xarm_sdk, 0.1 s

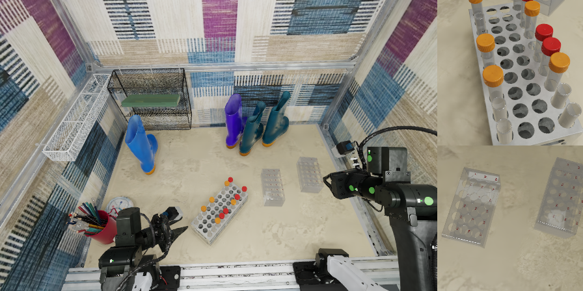R 202 -289 327, 63 11 -77, 18 -98 0, 36. L 135 187 172, 49 -71 -50, -83 -56 -1, 35. Camera -107 58 887, 63 -1 -78, -3 -100 -1
right.set_servo_cartesian([202.4, -288.6, 326.9, 179.7, -39.5, 10.8])
right.set_gripper_position(331)
left.set_servo_cartesian([135.0, 187.1, 171.9, -178.4, -60.0, -57.4])
left.set_gripper_position(322)

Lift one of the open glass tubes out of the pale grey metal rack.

right.set_gripper_position(334)
left.set_servo_cartesian([131.2, 192.3, 159.7, -179.3, -61.5, -53.4])
left.set_gripper_position(328)
